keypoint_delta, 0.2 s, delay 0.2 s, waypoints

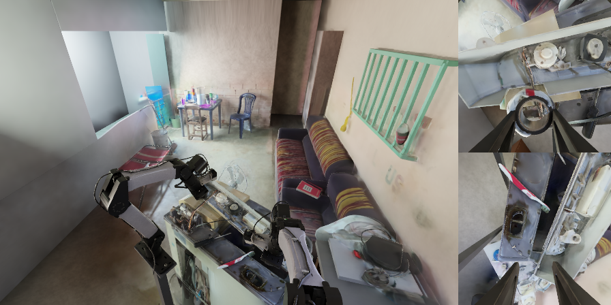R 149 709 491, -9 94 32, 43 -25 87, 51. L -134 688 809, 24 87 42, 59 21 -78, 53. Camera 855, 0 49 87, 100 0 0

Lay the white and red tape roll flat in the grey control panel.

R458526533523502484465507480 L492479536494489514547511453
